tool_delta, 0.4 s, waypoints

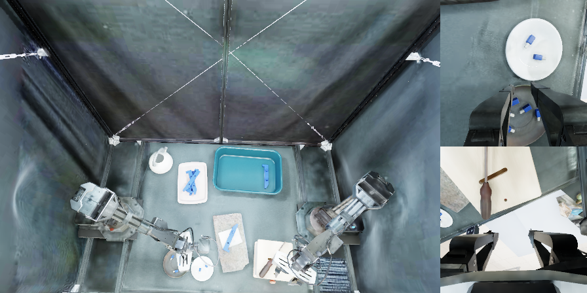R 258 1056 -23, -18 93 -32, 87 0 -50, 45. L -97 1188 55, 29 93 -23, 7 -25 -96, 18. Camera 1258, 2 89 45, 100 -2 0

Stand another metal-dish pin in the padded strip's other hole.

R500500500500500500501 L436532517521444489499
